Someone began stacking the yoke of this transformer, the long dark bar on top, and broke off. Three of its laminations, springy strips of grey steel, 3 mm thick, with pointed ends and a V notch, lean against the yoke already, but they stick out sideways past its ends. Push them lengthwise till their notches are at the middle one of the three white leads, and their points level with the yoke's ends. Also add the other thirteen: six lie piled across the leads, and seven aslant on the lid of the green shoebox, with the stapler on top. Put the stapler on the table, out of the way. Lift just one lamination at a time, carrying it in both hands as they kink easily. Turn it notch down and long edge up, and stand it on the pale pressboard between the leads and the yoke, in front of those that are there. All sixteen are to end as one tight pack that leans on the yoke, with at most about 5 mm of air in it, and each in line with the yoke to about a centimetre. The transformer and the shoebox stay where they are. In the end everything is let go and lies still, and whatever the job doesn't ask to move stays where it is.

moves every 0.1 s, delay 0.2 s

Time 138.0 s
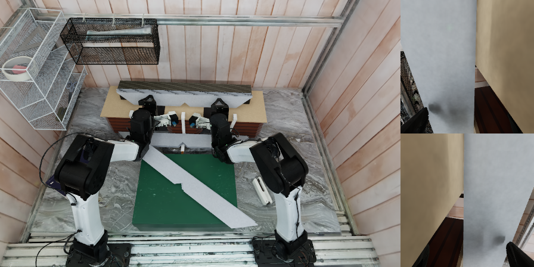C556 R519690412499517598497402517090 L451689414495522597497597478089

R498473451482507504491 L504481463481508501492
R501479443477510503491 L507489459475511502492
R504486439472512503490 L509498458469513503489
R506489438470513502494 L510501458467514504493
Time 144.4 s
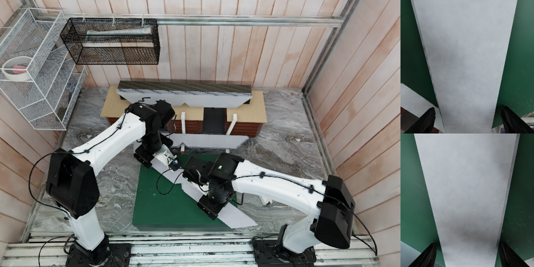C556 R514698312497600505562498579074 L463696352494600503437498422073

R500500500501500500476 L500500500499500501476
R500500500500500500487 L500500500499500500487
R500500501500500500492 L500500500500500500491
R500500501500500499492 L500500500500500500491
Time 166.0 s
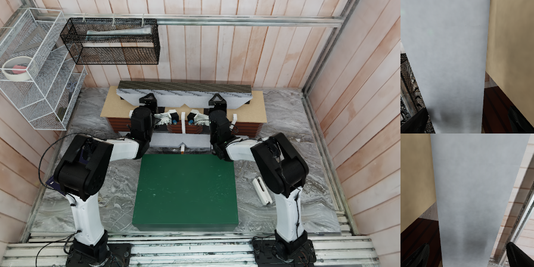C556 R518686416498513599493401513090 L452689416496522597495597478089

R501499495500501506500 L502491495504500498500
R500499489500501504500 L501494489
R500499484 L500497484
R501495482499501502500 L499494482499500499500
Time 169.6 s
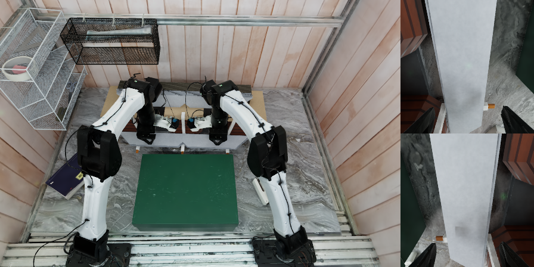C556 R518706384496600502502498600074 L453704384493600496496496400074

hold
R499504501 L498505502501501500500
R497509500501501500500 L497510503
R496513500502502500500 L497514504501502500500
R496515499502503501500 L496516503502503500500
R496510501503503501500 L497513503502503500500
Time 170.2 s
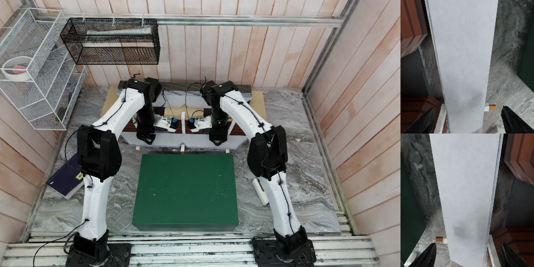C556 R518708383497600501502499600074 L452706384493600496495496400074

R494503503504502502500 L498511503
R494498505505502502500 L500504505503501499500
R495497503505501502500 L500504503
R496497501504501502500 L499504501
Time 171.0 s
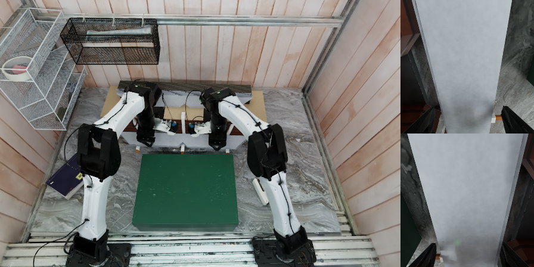C556 R518715383497600500504500600074 L452711385493600497494497400074

R496493501504501502500
R496492501503501501500
R496491501503501501500
R496491501503501502500 L500499500
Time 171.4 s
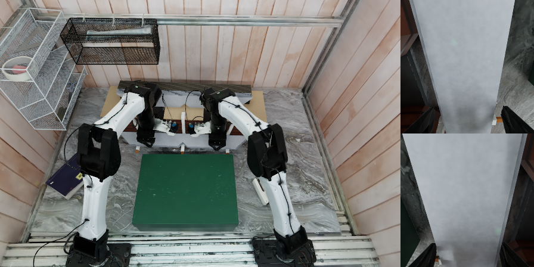C556 R518715383497600501504500600074 L451712385493600497494497400074

R496492501503501502500 L500499500
R497492501503501501500 L500497501
R498494501 L500497501
R499498500 L500496501
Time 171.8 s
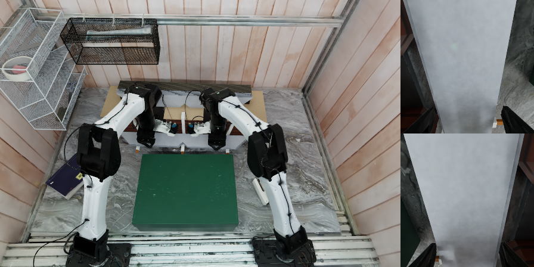C556 R517714384496600502504498600074 L451713385493600497493496400074

L500496500
hold
hold
hold
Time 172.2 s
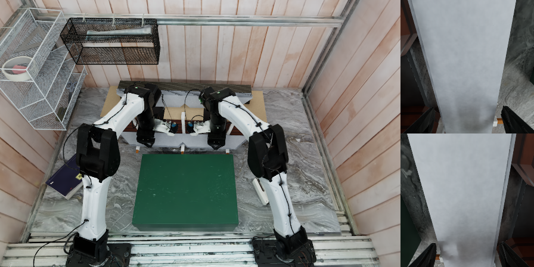C556 R517714384496600503505497600074 L451712385494600498493498400074

L500502500
L500502500
L500502500
hold
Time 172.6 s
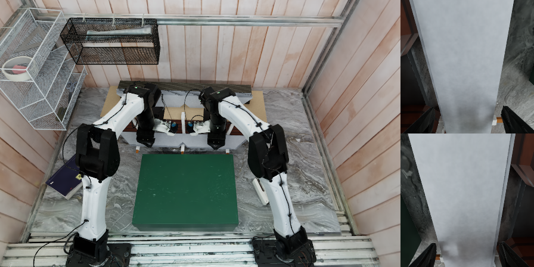C556 R517713384496600503505497600074 L451712385494600498493498400074

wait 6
L500502500500501501500
L500503500500502501500
L500503500
L500503500
L500502499
L500502499
L500502499
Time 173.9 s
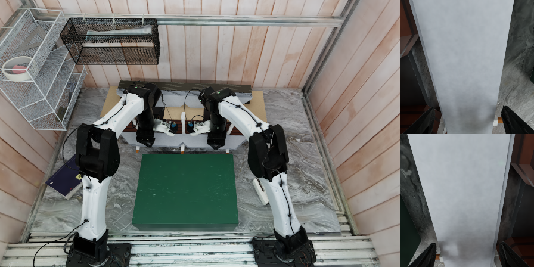C556 R517713384496600503505497600074 L451712385494600499492498400074

hold
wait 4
L499501500499498500500
hold
hold
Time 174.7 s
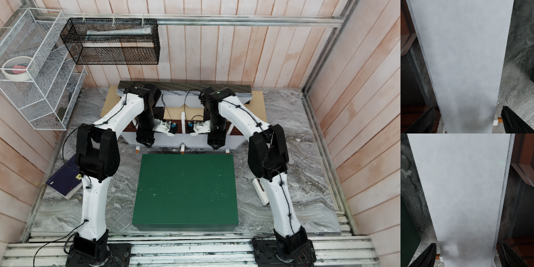C556 R517713384496600503505497600074 L451712385493600498492498400074

hold
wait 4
L501498501
L501498501
hold
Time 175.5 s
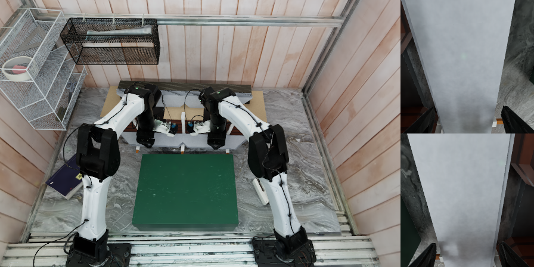C556 R517713384496600503505497600074 L451712385493600498493497400074

hold
R500501500500500500476 L501499501501500499476
R500500500500500501476 L501499501501500499476
R500500500500500501488 L501500500500500500487
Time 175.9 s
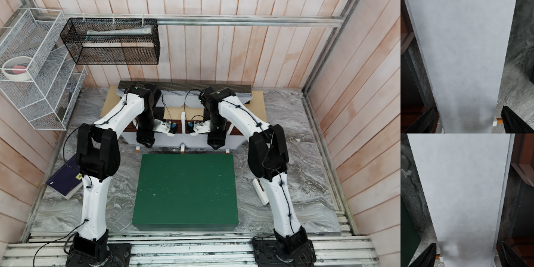C556 R517713384496600503505497600062 L451712385493600498493497400063

R500500500500500501491 L501500500500500500491
R500500500500500500491 L501500500500500500491
R500500500500500500491 L500500500500500500491
hold
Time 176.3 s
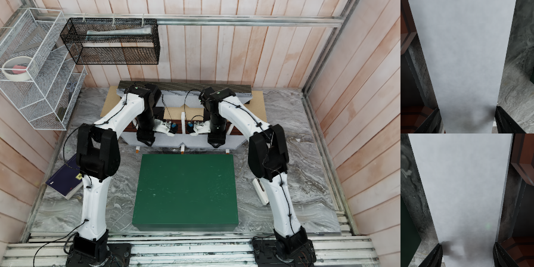C556 R517713384496600503505497600059 L451712385493600498493497400059

hold
hold
hold
L500500500500500500514
L500500500500500500507
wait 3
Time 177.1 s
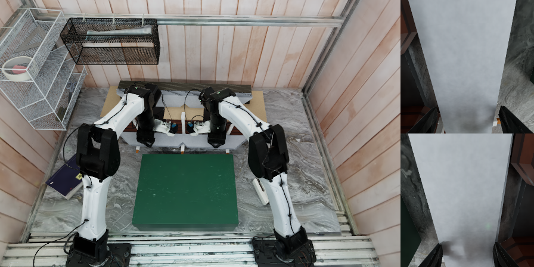C556 R517713384496600503505497600059 L451712385493600498493497400066

hold
hold
L500499500
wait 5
L500499500500500500483
L500499500500500500483
L500499500500500500491
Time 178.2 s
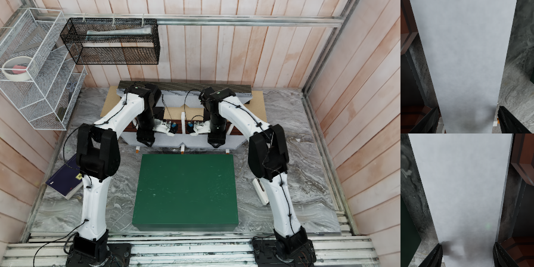C556 R517713384496600503505497600059 L451712385493600498493497400059

L500500500500500500491
L500500500500500500491
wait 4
R500498500 L500498499
R500496499 L500496499
R500487504507500500490 L500487504507500499490
R499479509514501500490 L501479510514500499490
R498466514526501499490 L502465515526499498490
R496455520536502498490 L501451520537498497490
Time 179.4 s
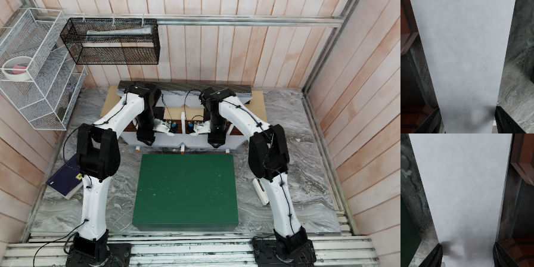C556 R517713383495600505506495600059 L451712386493600500492499400059

R495450520541501498490 L499444518541497498490
R496449521542501497490 L499442519542496498490
R498452520540502497490 L499445519541496498490
R498453519540502496490 L499448517540496498490
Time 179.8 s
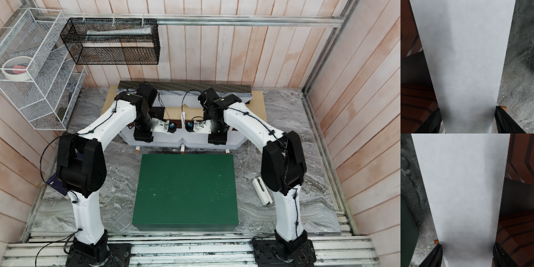C556 R517699383496594535506465594059 L451699385496595529492529405059

R498453517539502496490 L498448515540496498490
R499450516540503496490 L498444515541497498490
R499447519541503496490 L498441516542497497490
R499445521542502497490 L499439518543497497490
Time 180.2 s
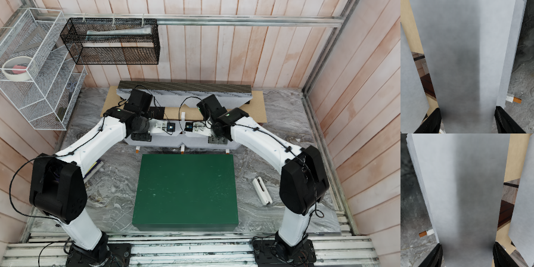C556 R517688383498578563505437578059 L451688386497581558493558419059

R497446533544501497490 L500440528545497496490
R496447544545500498490 L502441538546497496490
R496449555546499498490 L502444548547497496490
R497450560546499499490 L503446553547498496490
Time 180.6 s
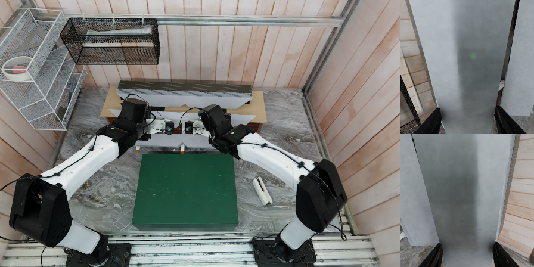C556 R517676388498552585504415552059 L451677390497557582495582443059

R498463559541499499490 L503460552542498496490
R496477555536499500490 L502473547537499497490
R496500543524499500490 L501494535525499498490
R496517533515499501490 L500511526516499499490
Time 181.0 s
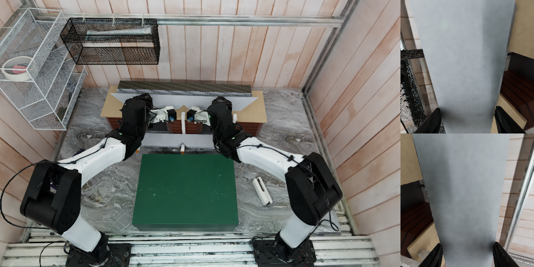C556 R519670404499521598501402521059 L453672406497527596498596473059

R497524522509499501490 L500516516509500500490
R498525516505499501490 L499518510506500501490
R498519512505499500490 L499512507505500501490
R498516511504499500490 L498509505505500502490
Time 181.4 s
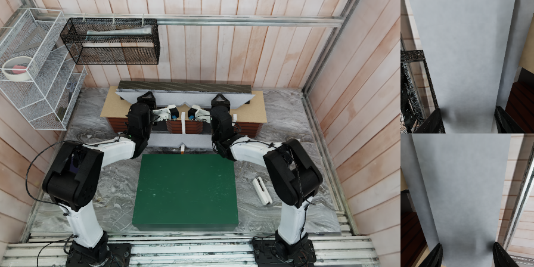C556 R519679412499515599500401515059 L453681413496521598499598479059

R498513510504500500490 L498506504505500502490
R498512509504500500490 L498505503504500502490
R498509508503500499490 L499502502504500502490
R498508507 L499502502503500502490
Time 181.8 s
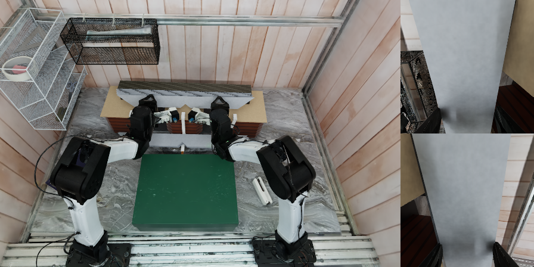C556 R519683413499515599500401515059 L453685415496520598498598479059

R498507506 L499502501
R498507506 L499502501
R499507506 L498501501
R499506506 L498502501
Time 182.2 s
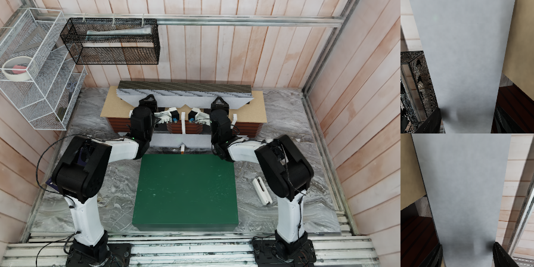C556 R519684414499514599500401514059 L453686415496520598498598480059

R498506506 L499501500
R498507505 L499501500
R498506505 L498501500
R499503503 L498501499
R499502502 L498501499
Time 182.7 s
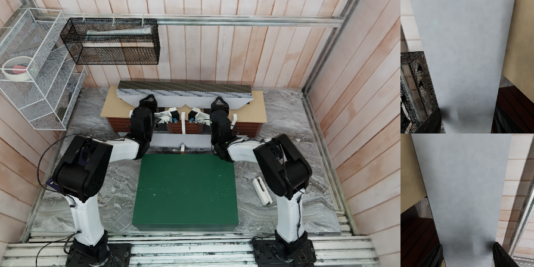C556 R519685415500513599502401513059 L453686416496518598497598481059

L498501499
L498501499
hold
hold
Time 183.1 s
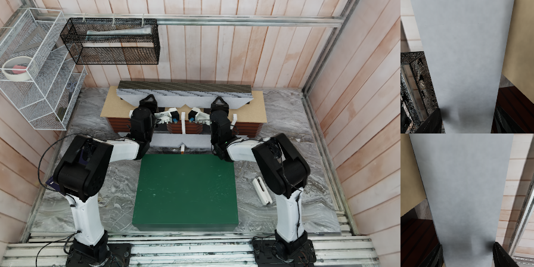C556 R519685415500512599501401512059 L453686415496518598497598482059

R499502500
R499502500
R499502500
R500503499
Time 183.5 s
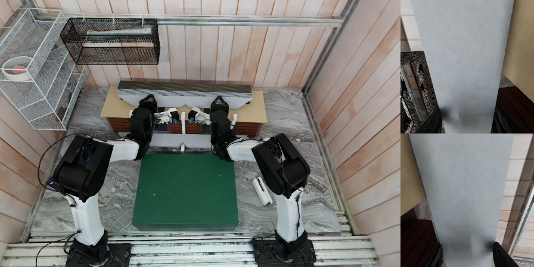C556 R519685415500511599501401511059 L453686415496517598497598483059

R500503499
R500504499
R500505499 L500502500
R500506499 L500503500
R500506499 L500503500
R500506499 L499503500
R500506499 L500503499
R500506499 L500503500
R500506499 L500503500
R500506499 L500503500
R500506499 L500503500
R500506499 L500503500
R500506499 L500503500
R500506499 L500503500
R500505499 L500503500
R500505499 L500503500
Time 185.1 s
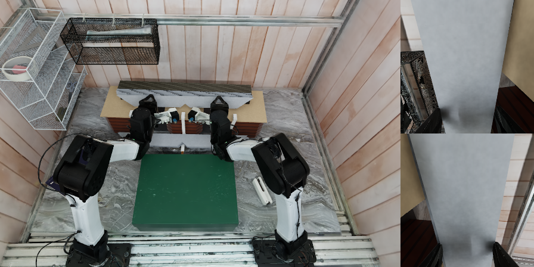C556 R519685415499511599501401511059 L453686415496517598497598483059

R500505499 L500503499
R500505499 L500502499
R500505499 L500502500
R500505499 L500502500
R500505499 L500502500
R500505499 L500502500
R500505499 L500502500
R500504499 L500502500
R500504499 L500502500
R500504499 L500502500
R500503499 L500502500
R500502499
R500502499
R500502499
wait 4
R500501499499500500533 L500501500499500500532
R500501500499500500533 L500501500499500499532
R500496500502500505520 L500498500501500498522
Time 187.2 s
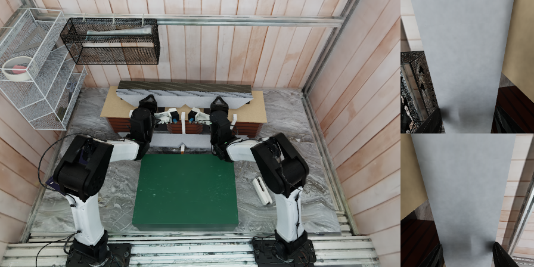C556 R519687415500514599495401514070 L453687415496519598495598481068

R498487502505501511500 L501488501505500495500
R498487502505501512500 L501487501505500495500
R498487502505501512500 L501488501505500496500
R498487500505501511500 L501488498505500496500
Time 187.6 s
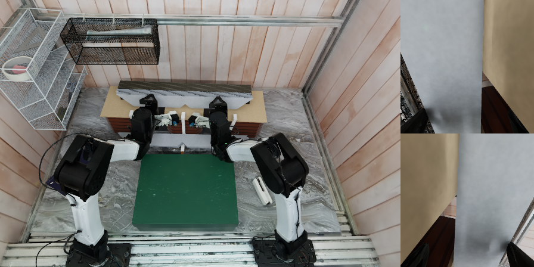C556 R519689415500517599489402517090 L452690415495522597493597478089

R498487497505501510500 L501488496504500496500
R499487492505501508500 L500488491504500497500
R500487487504501507500 L500488487503500497500
R500486485502501506500 L500487484501500498500
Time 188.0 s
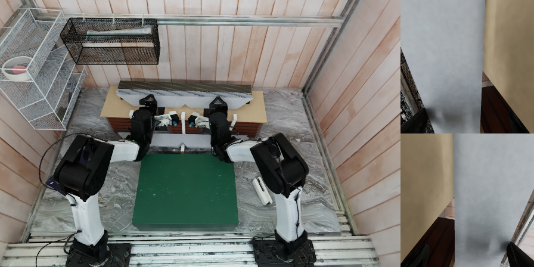C556 R519689414499516599493401515090 L452689414496520598495598479090

R501484484499502505500 L500486484498500498500
R501483480492503505500 L500485480491500499500
R502481475485503505500 L500484475485500499500
R503481472478504505492 L500484471478500500492
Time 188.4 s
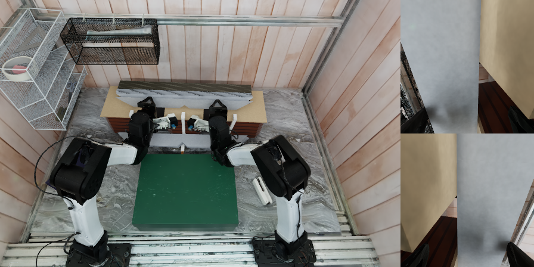C556 R517689409497518598494402518090 L451689410496524597495597476090

R505481472474505506492 L502486469474500500492
R506480474472507507491 L502488470470500500490
R507481473471507507494 L503490470468501500494
R507482471471508507493 L502495467466501500493
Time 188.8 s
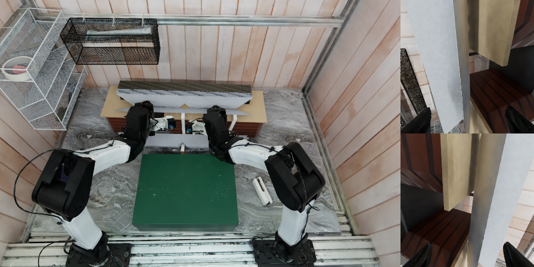C556 R515690401497545589493411545081 L450687403494546588495588453081

R507484471470507506500 L502499465465502500495
R507490474470507506500 L501507466464501500500
R507500477469507505500 L501515469464501500500
R508514480467507503500 L501526471462501501500
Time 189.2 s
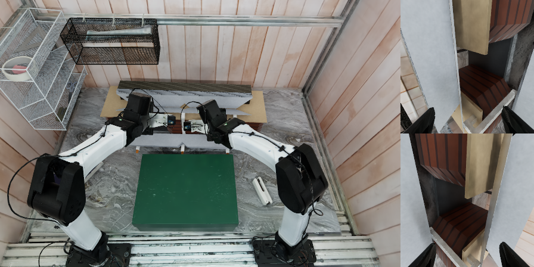C556 R514689393497571571496429571074 L451685396494571570495570429074

R511520481466507502500 L499531470461501501500
R510517483467507503500 L498528471462501501500
R509512484468507504500 L498523472463501500500
R507512487470506504500 L499524475464501500500
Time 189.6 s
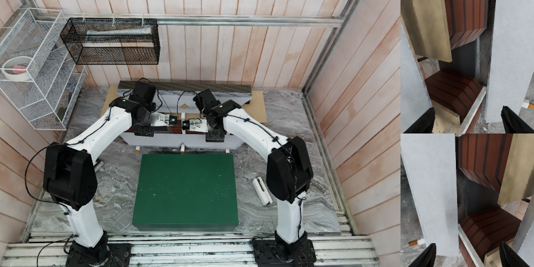C556 R515698388498591541498459591074 L451694392493591541493541409074

R506514488470506503500 L500525476464501500500
R507512490476505502500 L500520477470501500500
R507507491481504502500 L500514477476502500500
R508497491489503501500 L500505483485502499500
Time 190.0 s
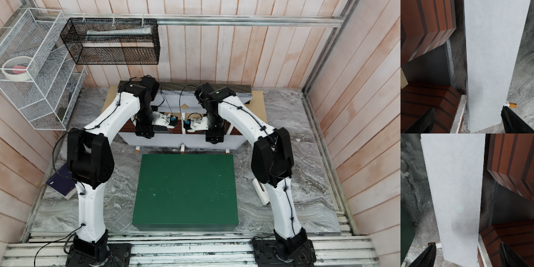C556 R514707386497599512501488599074 L451704389492599509494509401073

R506488497496503502500 L501498489492502499500
R505485501500503501500 L501494492496501498500
R504485505502503501500 L502492494497502498500
R504486507504503501500 L502492495498502498500
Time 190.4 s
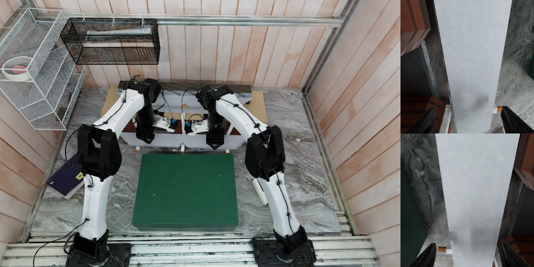C556 R515710382497600499502501600074 L451707387491600499495498400073

R504488507504503501500 L502492495498502498500
R504490506503503501500 L501494496
R503490506503503501500 L501496497
R502491505503502501500 L500497499
